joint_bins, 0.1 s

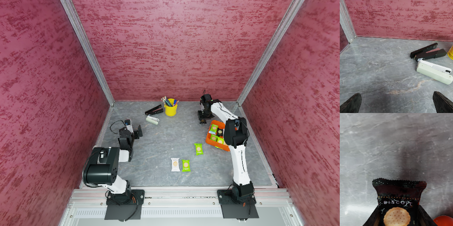R joints 12 138 120 -55 1 6, 525 -193 45, 28 3 -96, 11 -99 0, 41. L joints 0 89 21 52 -2 -4, 397 315 115, 96 5 -28, 7 -100 5, 92. Camera -131 74 893, 64 -1 -77, -1 -100 1

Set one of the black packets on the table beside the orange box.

128 127 127 130 128 128 133 128 128 128 128 128 128 255
